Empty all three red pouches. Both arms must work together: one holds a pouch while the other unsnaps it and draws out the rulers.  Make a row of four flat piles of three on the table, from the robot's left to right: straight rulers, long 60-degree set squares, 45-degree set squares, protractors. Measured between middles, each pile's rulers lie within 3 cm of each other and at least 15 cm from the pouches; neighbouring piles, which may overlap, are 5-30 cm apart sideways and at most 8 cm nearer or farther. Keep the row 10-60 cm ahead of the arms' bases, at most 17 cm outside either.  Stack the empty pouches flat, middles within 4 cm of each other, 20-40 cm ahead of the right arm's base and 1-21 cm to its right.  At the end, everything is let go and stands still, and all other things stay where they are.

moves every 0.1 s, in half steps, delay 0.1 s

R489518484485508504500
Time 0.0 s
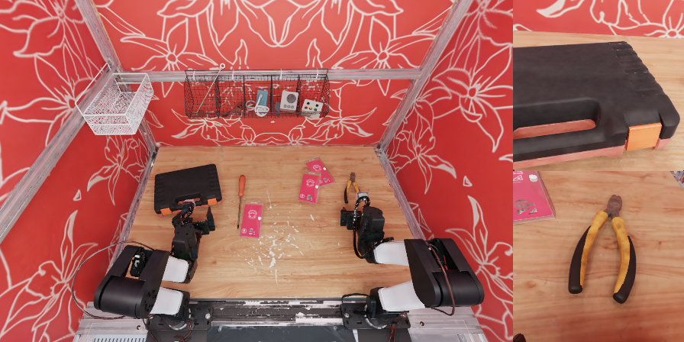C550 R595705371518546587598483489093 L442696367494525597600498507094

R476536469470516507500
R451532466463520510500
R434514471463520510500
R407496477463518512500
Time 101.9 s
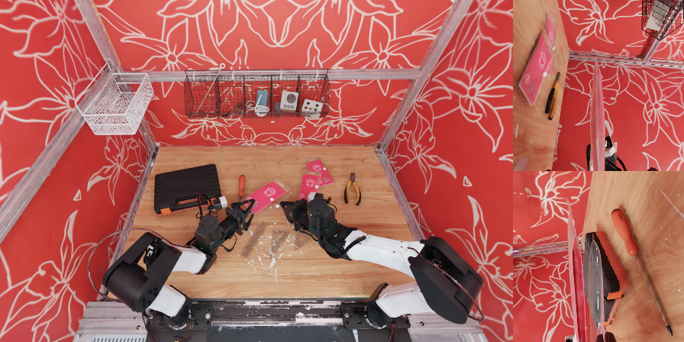C550 R521680365442535574520594471001 L495679361571504571497400508059

R614538485486506489500 L480510487498496506500
R644554468481510488500 L478516469498496509500
R651562459478512486500 L481520458499496512500
R650570453475510486500 L497528450498498516500
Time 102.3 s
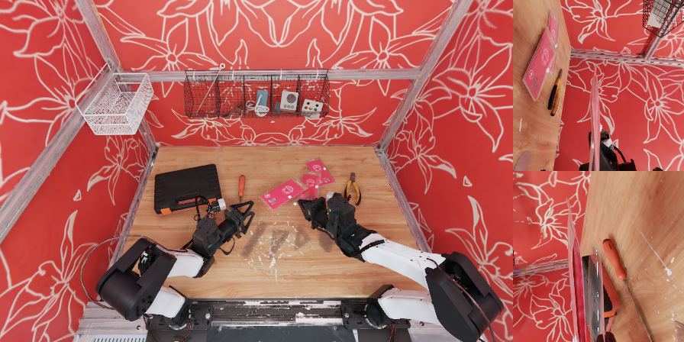C550 R539681366449537578519593468001 L493679357571505570498400508059

R647574451475510486500 L511532448497500518500
R647574451477510488500 L517536448496500519500
R643574450477508488500 L513538450497498520500
R643572453476510489500 L513536450498500519500
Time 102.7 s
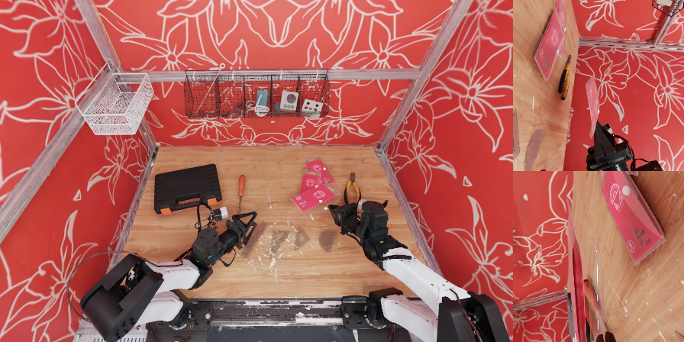C550 R571688363465545582518589459001 L497682346574509567505400508059

R639570455477510490500 L516534449498500519500
R640566460479512492500 L514528455499502514500
R641558469483516492500 L513520460500504513500
R620552477486514495500 L502518481500498510500
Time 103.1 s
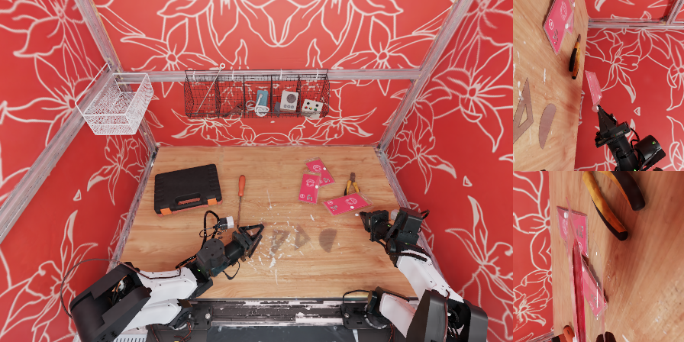C550 R597695359480553582515585449001 L502683338577512563510401508059

R600542487494512495500 L496516495501496508500
R552542491 L490518503500494507500
R516542495500498500500 L490518503500494507500
R493540492499494502500 L493516502500496507500
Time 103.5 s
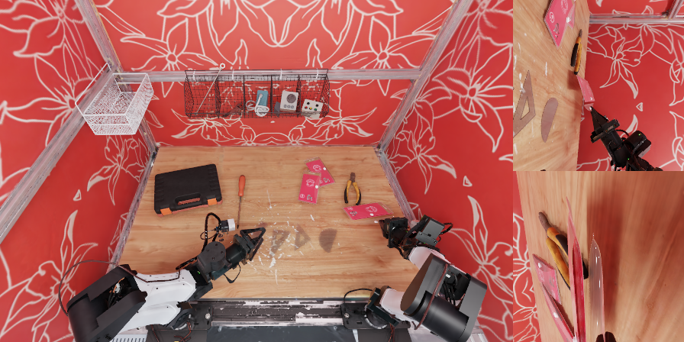C550 R615704357489558580511581443001 L502684336577513562511401507059

R482550484495496506500 L493516502500496507500
R479544482494496508500 L494514501499498504500
R480530483494498508500 L497510500
R484514488498498506500 L500506500
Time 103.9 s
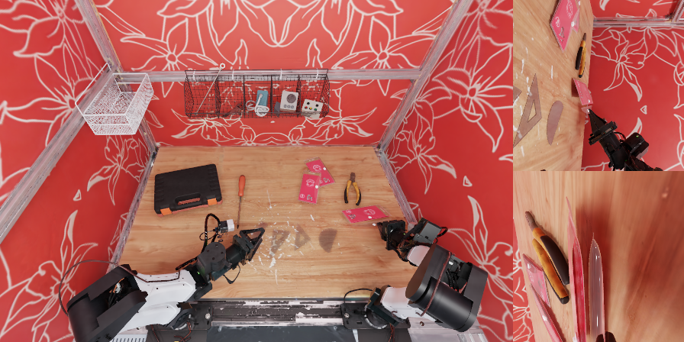C550 R614708357488559580511580442001 L501686336576515563514401508059

R486512489498498506500
R485514486496498505500 L500496500
R485514486495498506500 L500496500
R485514486495498506500 L500494500
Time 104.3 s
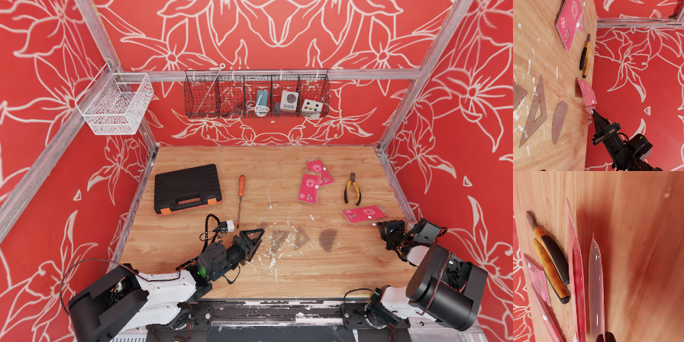C550 R614708357488559580511581442001 L501686336576516563514401508059

R489510492 L500496500
R492508494 L500496500
R495504496 L501496498
R498504496
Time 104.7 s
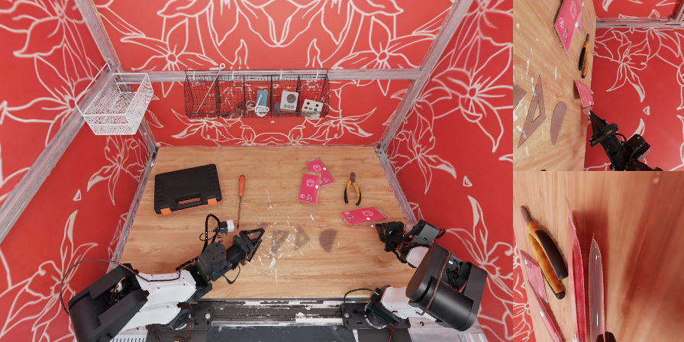C550 R612709356486559579510581442001 L501686336576515563514401508059

R498504496
hold
hold
hold
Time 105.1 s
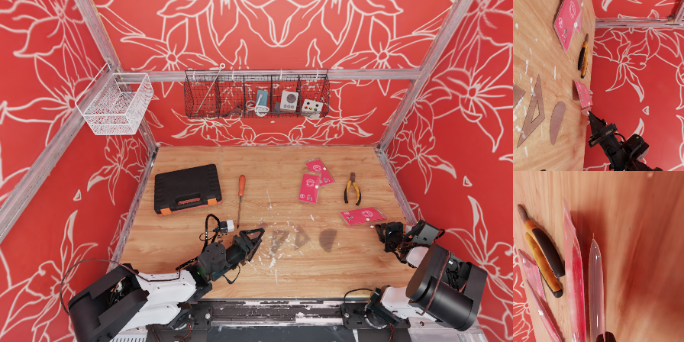C550 R612710356485560579509580441001 L501686336576515563513401508059

hold
R500500500501500498524
R500500500501500498524
R500498500501500498516
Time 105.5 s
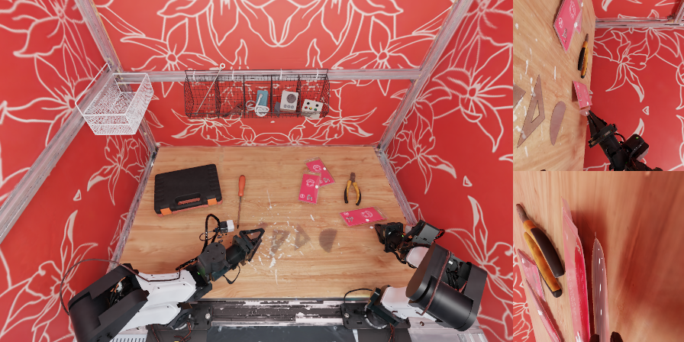C550 R612710355485560578509580440016 L501686336576515563513401508059

R503496502
R503496502
R503496502
R494500498499496502500
R486506492496494502500
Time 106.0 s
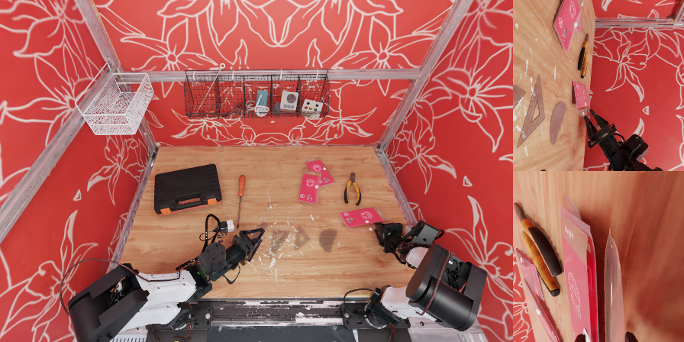C550 R612710355485560578510580440024 L501686336576515563513401508059

R483508470490494510500
R478510449484498515500
R502478447484506505500
R520448453485514496500
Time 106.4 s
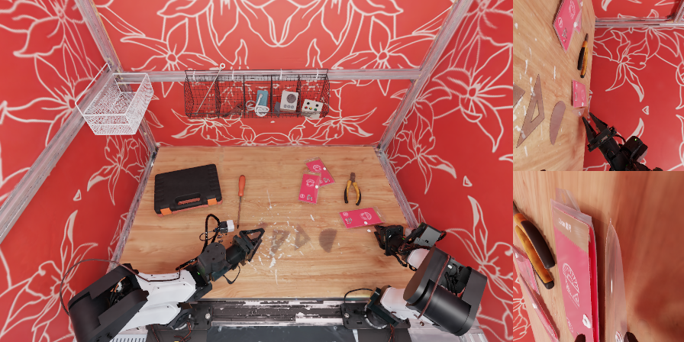C550 R611710350483563576507578438024 L501686336576515563513401507059

R493430500480492480500
R462424544474472468500
R412460571458448463500
R392496571447442460500
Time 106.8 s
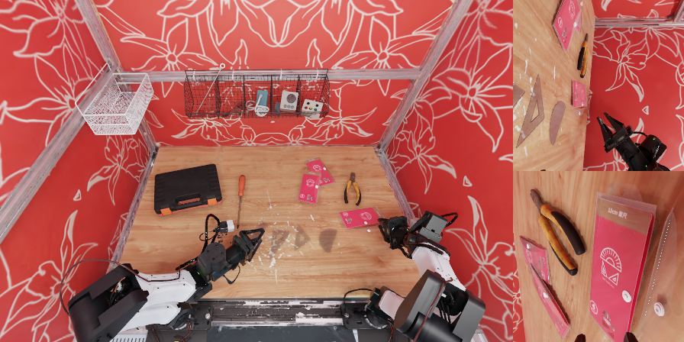C550 R605695357482568571528573438024 L501686336576515563513401507059

R392524564438440459500
R397526560438440453500
R408516559440440450500
R409510554440438447500
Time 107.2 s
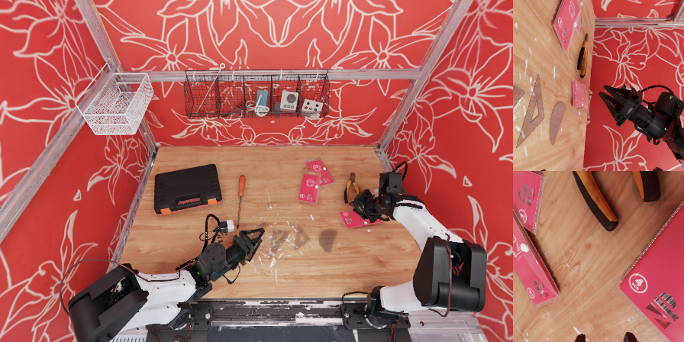C550 R583696373476587542565547440024 L501686336576515563513401507059

R414508545437438448500
R416508535430436447500
R410504577455444454500
R402500617479452464500
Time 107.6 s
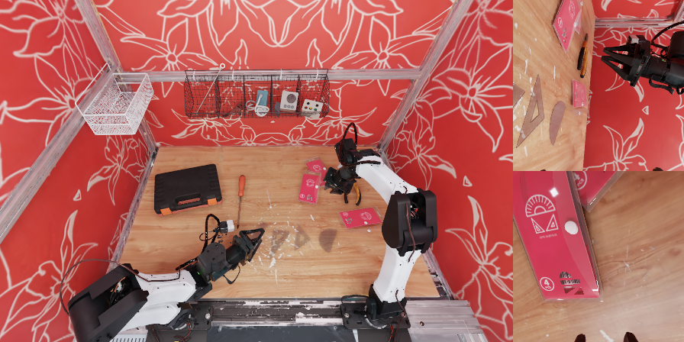C550 R565695389484597519587523457024 L501686336576515563513401507059

R440520570485468474500
R482542507480484477500
R520546450470494480500
R527528460479500484500
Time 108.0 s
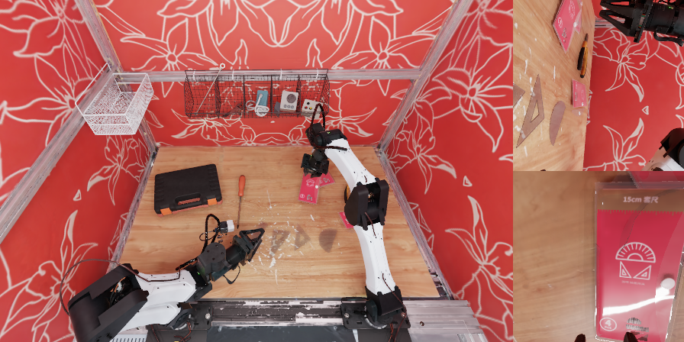C550 R552696404490599513596513474024 L501686336576515563513401508059

R521524476484500488500
R519522482487502490500
R516518485490502490500
R516516489492502491500
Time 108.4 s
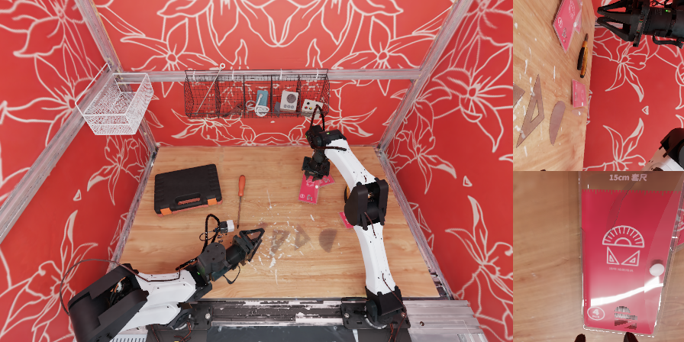C550 R553697402492599511596511475024 L501686336576515563513401508059

R514516491493502492500
R510514493494502495500
R505510496
R501504498
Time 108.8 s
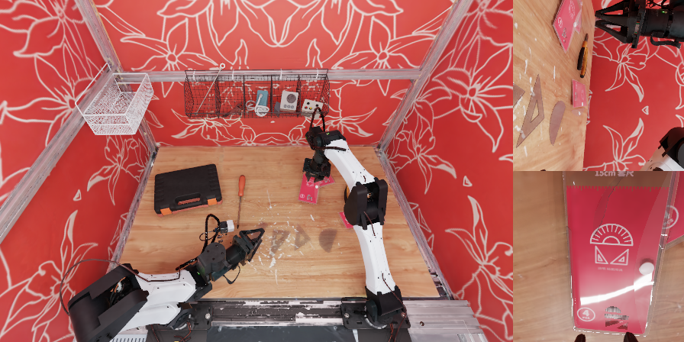C550 R554699401495600508596507474024 L501686336576515563513401508059

hold
R499496502
R498494503
R498494503
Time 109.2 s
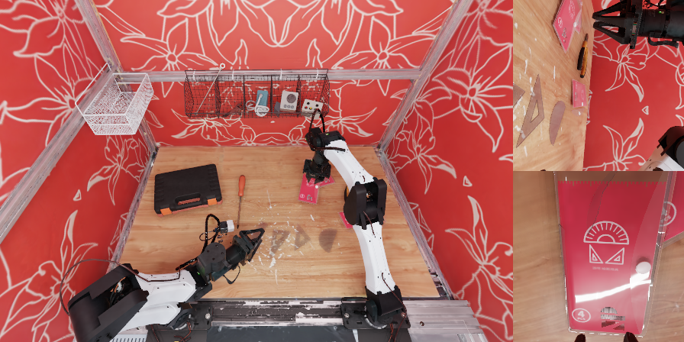C550 R555699401496600506596506474024 L501686336576515563513401508059

R498494503
R498494503
R498494503
R498496503
R499496502
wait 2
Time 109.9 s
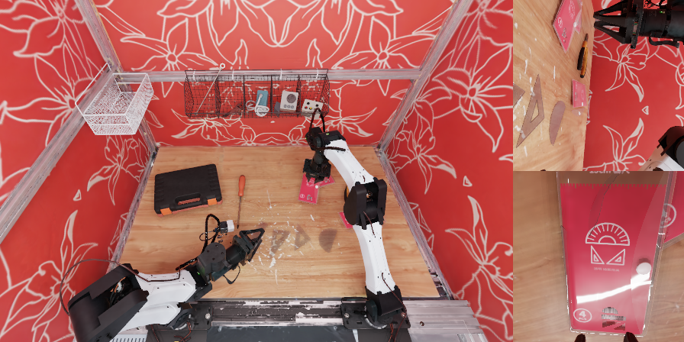C550 R555699401495600507596506474024 L501686336576515563513401508059

R498498499500500500540
R498498499500500500540
R498498499500500500540
R498498499500500500531
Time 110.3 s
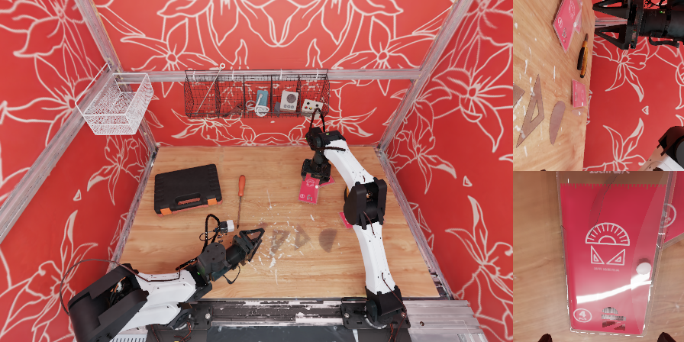C550 R555699401495600507596506474072 L501686336576515563513401508059

R500498500500500500522
R500498500500500500507
R499498502
hold
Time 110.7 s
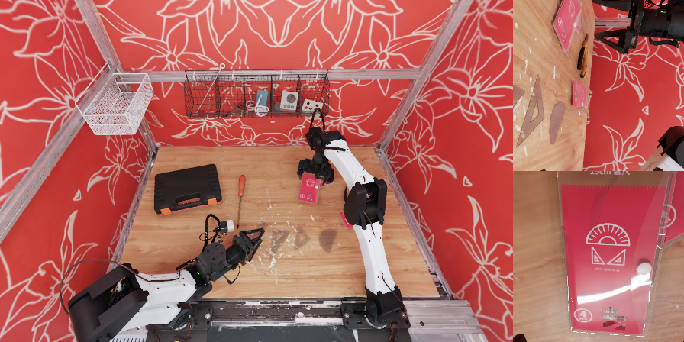C550 R555699401495600508596507474093 L501686336576515563513401508059

hold
R504518498500500497500
R504532501501502496500
R509556504503502492500
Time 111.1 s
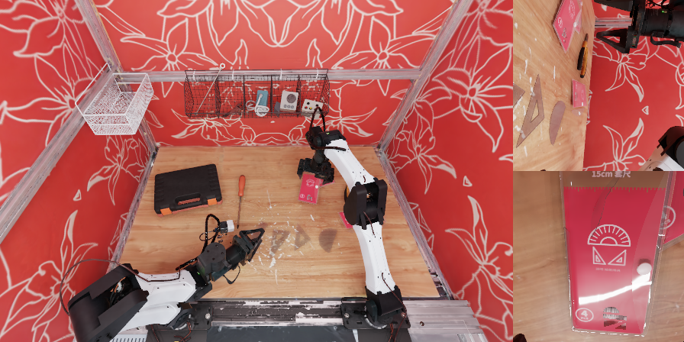C550 R555701400496600505596505473093 L501686336576515563513401508059

R511558518513502492500
R509544524518502493500
R506522529520502497500
R500500533523502500500
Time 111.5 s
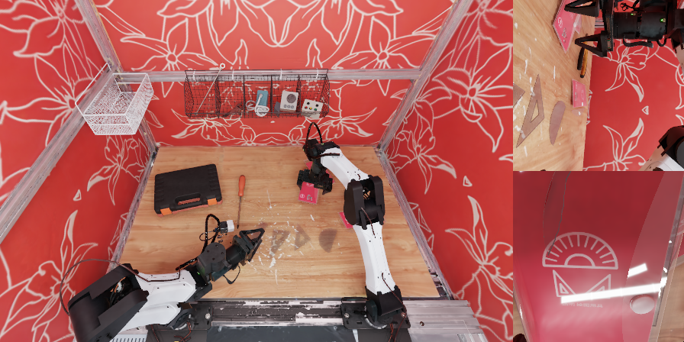C550 R557715399500600503596500472093 L501686336576515563513401508059

R502496527519500502500
R494496521514500498500
R490496520511500496500
R491498516506500492500
